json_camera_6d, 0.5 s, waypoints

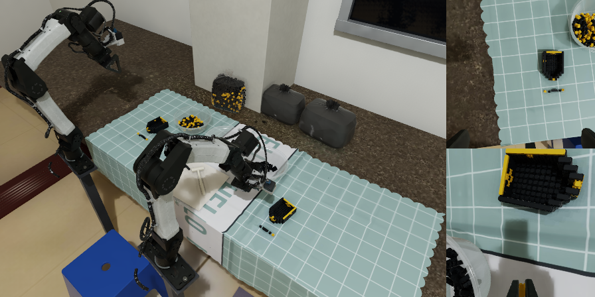R 116 135 1070, 51 56 65, -53 80 -27, 6. L -443 -329 1238, 33 43 84, 71 47 -53, 94. Camera 921, 0 -73 -69
{"right": {"position": [0.116, 0.135, 1.070], "rotation": [0.674, 0.207, -0.709, -0.534, 0.800, -0.275], "gripper": 0.006}, "left": {"position": [-0.443, -0.329, 1.238], "rotation": [0.618, -0.771, 0.152, 0.711, 0.466, -0.526], "gripper": 0.094}}

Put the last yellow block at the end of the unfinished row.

{"right": {"position": [0.124, 0.223, 1.048], "rotation": [0.620, 0.133, -0.773, -0.662, 0.618, -0.424], "gripper": 0.001}, "left": {"position": [-0.443, -0.329, 1.238], "rotation": [0.619, -0.771, 0.151, 0.710, 0.467, -0.527], "gripper": 0.094}}
